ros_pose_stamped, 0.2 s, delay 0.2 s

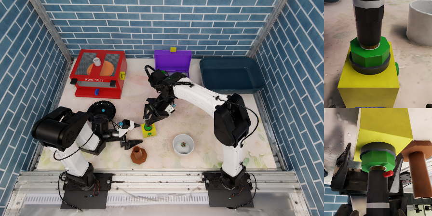R 236 46 134, -33 55 -76, -86 -51 0, 34. L 212 95 39, 19 -94 -29, -98 -21 4, 82. Camera -118 -8 833, 51 -1 -86, -1 -100 1
right_pose: {position: {x: 0.2363, y: 0.0462, z: 0.1342}, orientation: {x: -0.817, y: 0.464, z: 0.300, w: 0.167}}
right_gripper: {position: 0.0341}
left_pose: {position: {x: 0.2124, y: 0.0953, z: 0.0386}, orientation: {x: 0.633, y: -0.495, z: 0.454, w: 0.385}}
left_gripper: {position: 0.0821}

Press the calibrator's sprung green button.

right_gripper: {position: 0.0345}
left_pose: {position: {x: 0.2288, y: 0.0733, z: 0.0475}, orientation: {x: 0.622, y: -0.491, z: 0.481, w: 0.376}}
left_gripper: {position: 0.0830}
